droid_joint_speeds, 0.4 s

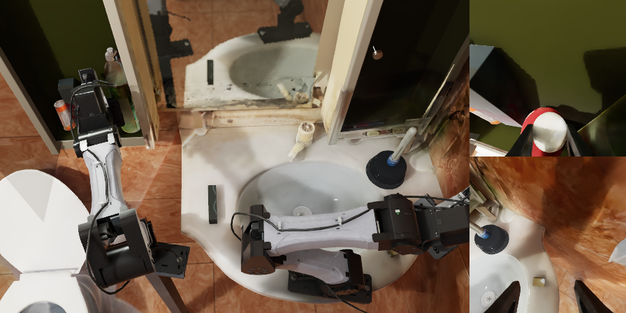R joints -83 38 55 -64 -24 -24, 97 -406 251, 49 -56 -67, -75 -67 0, 58. L joints 27 58 43 -18 0 1, 298 388 213, 74 39 -55, 45 -89 -3, 35. Camera -271 -38 1051, 49 8 -87, 15 -99 0

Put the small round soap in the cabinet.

[0.00, 0.00, 0.00, 0.00, 0.00, 0.00, 0.37, 0.00, -0.01, -0.01, 0.01, 0.00, 0.01, 0.67]
